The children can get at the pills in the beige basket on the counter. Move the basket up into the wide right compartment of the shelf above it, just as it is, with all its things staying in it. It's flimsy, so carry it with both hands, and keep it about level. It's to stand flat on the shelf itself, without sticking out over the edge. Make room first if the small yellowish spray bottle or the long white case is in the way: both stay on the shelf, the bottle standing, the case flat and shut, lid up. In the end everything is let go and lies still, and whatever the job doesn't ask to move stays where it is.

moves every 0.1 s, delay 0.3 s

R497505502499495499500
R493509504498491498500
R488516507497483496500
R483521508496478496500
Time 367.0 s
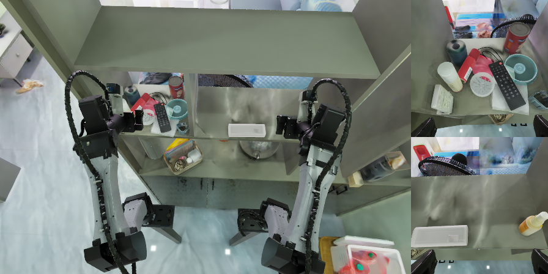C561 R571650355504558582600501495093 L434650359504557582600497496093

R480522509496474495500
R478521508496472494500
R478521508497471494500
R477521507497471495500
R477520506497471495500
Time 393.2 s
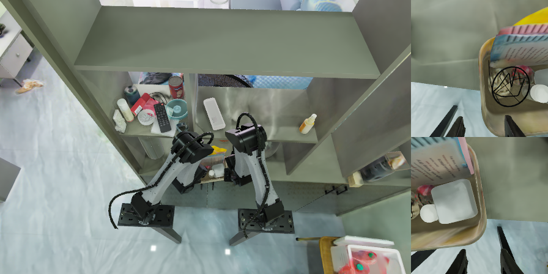C561 R531773349492591540600508500034 L481771349500582557599490514040

hold
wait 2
R501512506500498500500 L502512502500497499500
R501524512500495500500 L503524505500493499500
R500533513500494499500 L502530508500493500500
R502537505498493498500 L500527509500493500500
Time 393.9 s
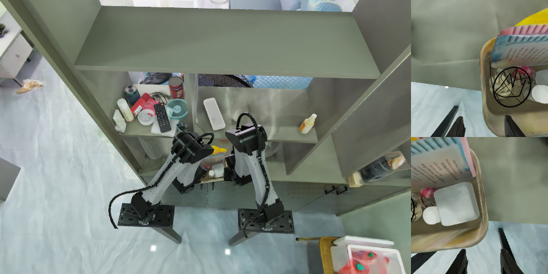C561 R531772351492591541600509500034 L481771349500582558598490514040

R501534499497494498500 L498521511500495500500
R499531499497495499500 L496519512500497500500
R499525497497497499500 L494514509500498500491
R502520493497498499500 L494510507500499500491
R504515489496498499474 L497504504500500500473
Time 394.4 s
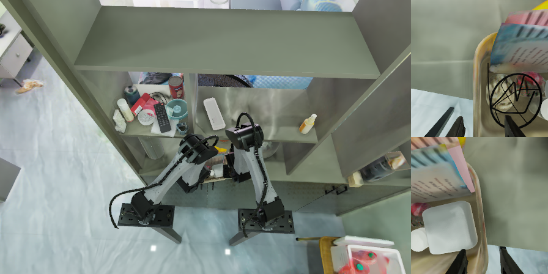C561 R530782359490589544599509505034 L483782353497582558597489520040

R505513488496498498474 L501501504500501500477
R505511488496499498486 L501499503500501499489
R504511487496499499500 L501500503
R504511487496499499500 L501499503
R504511487496499499500 L501499503
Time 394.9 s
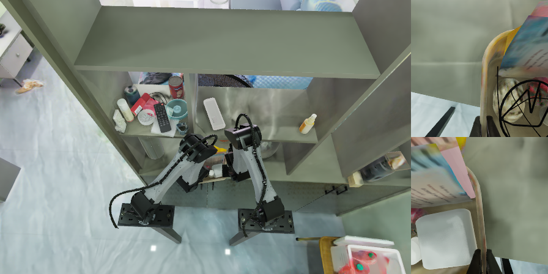C561 R530784361490589544599509506006 L481785354495582557597491523006

R503510488496499499495 L501499503500501499494
R503507492497499499495 L502499502500501499494
R504507491497499498500 L502499502
R503506490496499498500
R503506490496499498500
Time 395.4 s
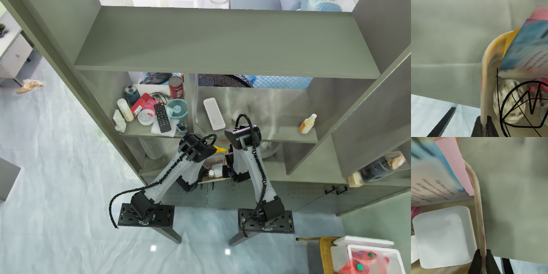C561 R530785360489589544599509506005 L481785354496582557597491521004

R503497493496499498496 L500491500
R503488496496499498496 L500482500
R502480497497499498496 L501475500
R501474497497499498496 L502469501
R502477501 L502475505504499500498
R501484503 L502482506504499501498
R501490503 L502488507505499501498
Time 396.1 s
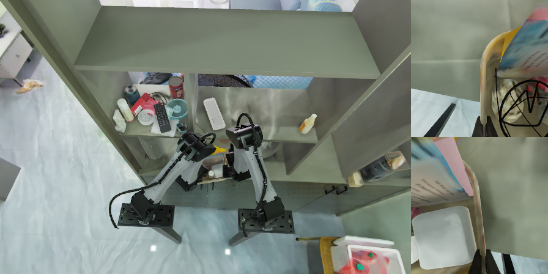C561 R530783359488591540599511506005 L481781352497584554597490521004

R501491503 L502489507505499501498
R501491504 L502489508505499501498
R501490505 L502488508506499501498
R501491504 L501489508505499501498
R501494504 L500491509505499501498
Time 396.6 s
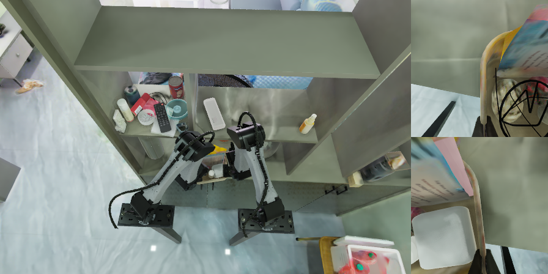C561 R530781358488591539599510506005 L481779352497585553597490521003

R501497503 L499494507505499502498
L498496505504499502498
L498497505503500502498
L498497505503500502498
L498497504503500502498
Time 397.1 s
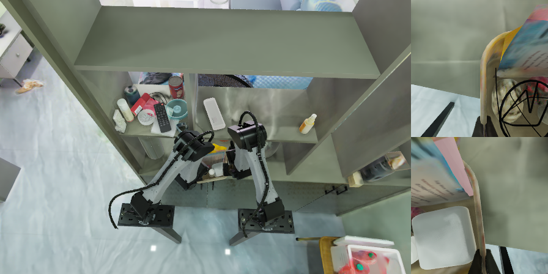C561 R530779359489591540599509507005 L482778352497584554597489522003

L498498504502500502498
L498498503
R501501498 L499499502
R501501498 L499499502
R501501498 L499499502
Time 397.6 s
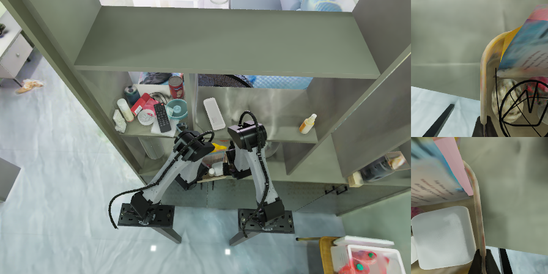C561 R530778360489590541599509507005 L481777353497583556597489522003

R501501498
R501501498
R500501498
hold
hold
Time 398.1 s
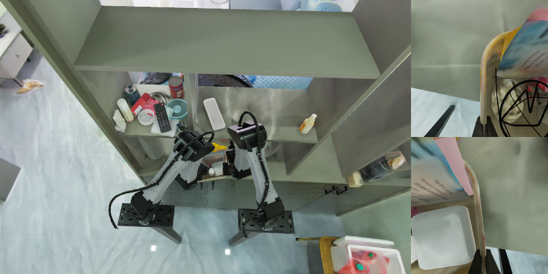C561 R530778360489590542599509507005 L481777353496582556597490521003

R500488487500503501496 L499488491500501500498
R500476474500505501496 L498476482500504500498
R500463462500507501496 L498463474500505500498
R498457458500508501496 L498457472500506499498
R499454458500508501496 L497455471500506499498
R499453458499509501496 L497454471499506499498
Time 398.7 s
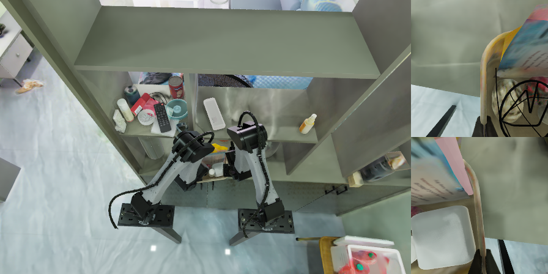C561 R530772354491590542600508503005 L481770349498582557598490517003

R499452457498509501496 L498452472498507499498
R499452456496509501496 L498452471497507499498
R501451458494509500496 L499451473495506499498
R504452460493508499496 L501452474493506499498
R508451466491506499496 L504452478492504500498
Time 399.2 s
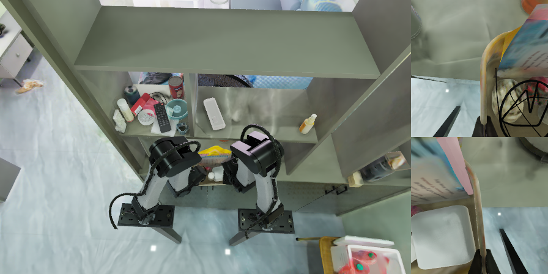C561 R529746338496587549599509492005 L480744339505578562599490504003

R511450472490504499496 L506452480490502499498
R517450479489502498496 L513453484489500500498
R521450482489501498496 L517453485489499500498
R530453485489500498496 L527457486489498499498
R535454487490498498496 L534458489491497499498
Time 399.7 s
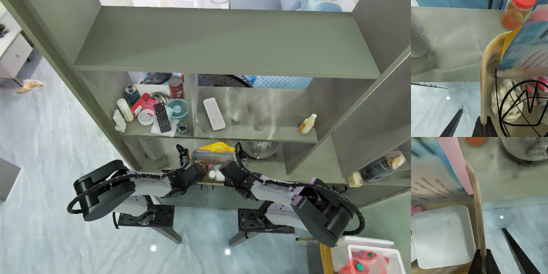C561 R531724332498586551598511485005 L482721336509577564600491497003

R541457489491497498496 L541462490492496498498
R545461489492496498496 L545466490492496498498
R545461491493496499496 L545468490492496498498
R544461492494495500496 L545467491493495499498
R543460494495494500496 L545466492494495499498
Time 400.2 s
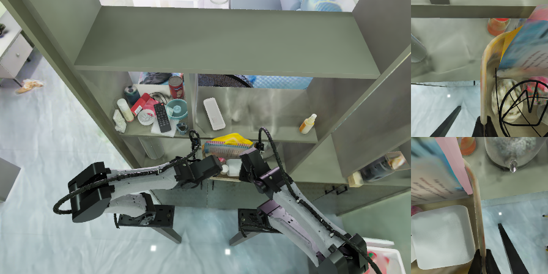C561 R546704329500588548598510482005 L498701335510579561599491495003

R542459495496494500496 L544465493495495499498
R541460502497492500496 L543467498495494499498
R541461508497492500496 L543467503495493499498
R531471521498492500496 L533478516496493499498
R521481531498493500496 L523488527496494499498
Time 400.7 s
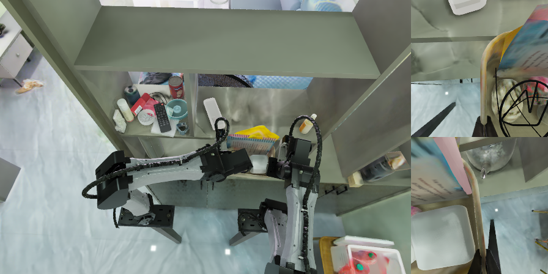C561 R566686327502589545597509479005 L518684334511580559599491494003

R512489535499495500496 L515497531496495499498
R510493540 L513502537496497499498
R509495543 L511505541496498498498
R508496544 L510507542496498496498
R509495547502502498496 L512508545496498495498
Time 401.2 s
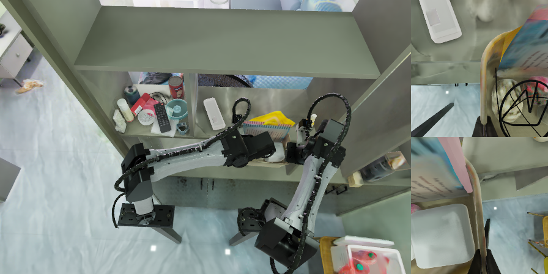C561 R575679338497591542598510486005 L527675343507580559600494497003

R511495548502503497496 L514509548496499494498
R512495548502503497496 L515510548495499494498
R512495549502503497496 L515511548495499494498
R512495549502503497496 L515511549496499493498
R512494548503503497496 L515512547496499493498
